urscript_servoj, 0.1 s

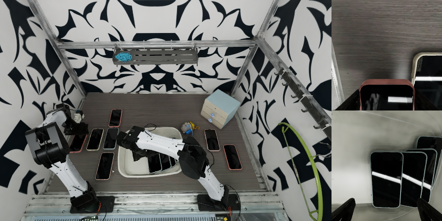R joints 65 125 111 -82 18 54, 219 37 98, 23 -21 -95, 18 -95 25, 90. L joints 25 114 85 -51 4 25, 377 467 44, 17 0 -99, 1 -100 0, 74. Camera -128 -42 885, 63 -1 -78, -2 -100 0
servoj([1.1276, 2.1798, 1.9436, -1.4290, 0.3156, 0.9384]) # right
rq_move(2) # right
servoj([0.4284, 1.9870, 1.4768, -0.8886, 0.0781, 0.4276]) # left
rq_move(46) # left

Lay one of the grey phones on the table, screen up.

servoj([1.1326, 2.1806, 1.8909, -1.4044, 0.3460, 0.9476]) # right
rq_move(0) # right
servoj([0.4402, 2.0066, 1.4899, -0.7682, 0.0985, 0.4361]) # left
rq_move(85) # left
